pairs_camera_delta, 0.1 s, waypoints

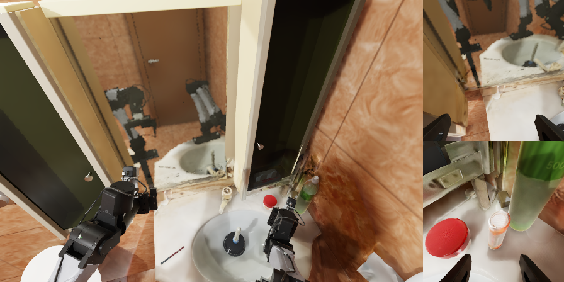R 315 308 827, 46 -17 87, 86 34 -38, 53. L -240 168 652, -3 -21 98, 100 -2 2, 92. Camera 895, -1 -71 -71

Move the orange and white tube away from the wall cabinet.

R: position x=+6 y=-10 z=-4 rotation rx=+1.4 ry=+1.0 rz=+1.8 grip=-1 | L: position x=+0 y=+0 z=+0 rotation rx=+0.1 ry=+0.0 rz=+0.0
